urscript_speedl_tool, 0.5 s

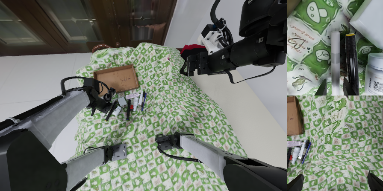R 218 243 226, -8 89 45, 99 1 16, 92. L -199 531 139, 6 100 7, 90 -3 -44, 22. Camera 568, 6 91 40, 100 -7 0

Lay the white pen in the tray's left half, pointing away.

speedl(in_tool([0.000, 0.000, 0.000, 0.00, 0.00, 0.00]), a=5) # right
rq_move(0) # right
speedl(in_tool([0.002, -0.001, 0.025, 0.02, -0.02, 0.00]), a=5) # left
rq_move(194) # left
